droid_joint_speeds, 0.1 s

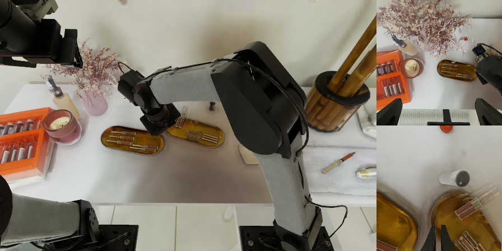R joints 50 122 88 -43 21 11, 334 78 48, 41 -6 -91, 53 -79 30, 8. L joints 12 76 97 -84 5 11, 271 273 320, 47 1 -88, 0 -100 -1, 92. Camera -89 7 573, 62 0 -78, 1 -100 1

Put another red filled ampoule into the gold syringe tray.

[-0.20, 0.11, 0.03, 0.25, 0.59, 1.14, 0.91, 0.00, 0.00, 0.00, 0.00, 0.00, 0.00, 0.00]
